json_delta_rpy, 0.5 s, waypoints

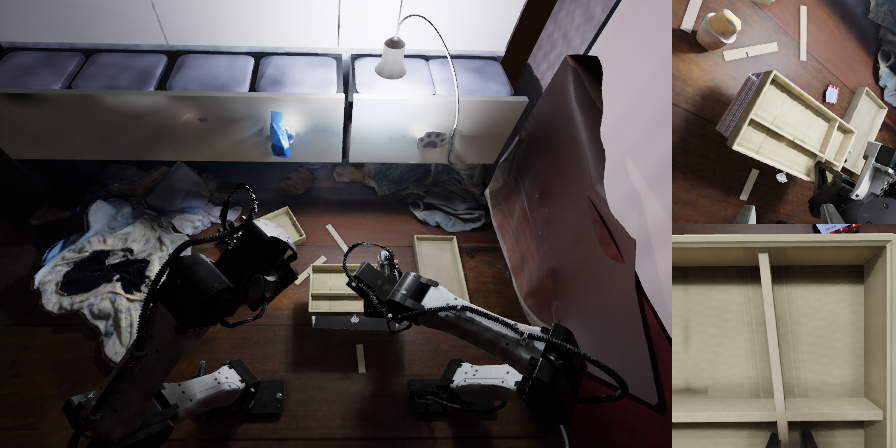R 195 -85 134, 43 -2 -90, -2 -100 2, 9. L 166 133 338, 52 -26 -81, 44 -74 52, 32. Camera -132 49 943, 56 -2 -83, -1 -100 2

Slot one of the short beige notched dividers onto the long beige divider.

{"right": {"position": {"x": -5.0, "y": -5.0, "z": 30.0}, "rotation": {"roll": 0.2, "pitch": 0.3, "yaw": 0.5}, "grip": 0.20}, "left": {"position": {"x": 0.5, "y": -0.1, "z": -0.5}, "rotation": {"roll": -0.2, "pitch": 0.3, "yaw": 0.7}, "grip": 0.35}}
